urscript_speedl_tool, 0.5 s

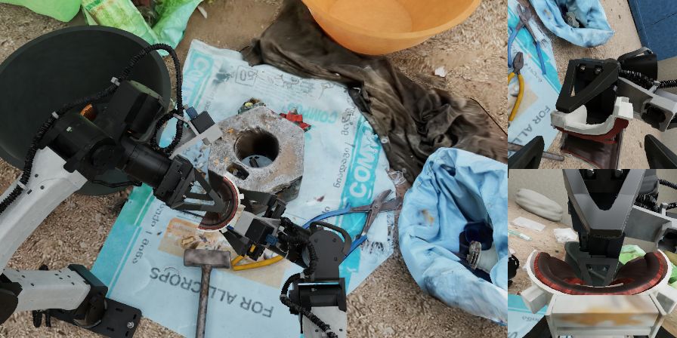R -47 763 354, -88 -13 46, 46 -45 77, 62. L -66 731 352, 84 44 -31, 21 -79 -57, 93. Camera 1051, 0 87 49, 100 0 0

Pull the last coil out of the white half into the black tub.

speedl(in_tool([0.000, 0.000, 0.000, 0.00, 0.00, 0.00]), a=5) # right
rq_move(198) # right
speedl(in_tool([-0.010, 0.006, 0.020, -0.01, -0.04, 0.00]), a=5) # left
rq_move(0) # left
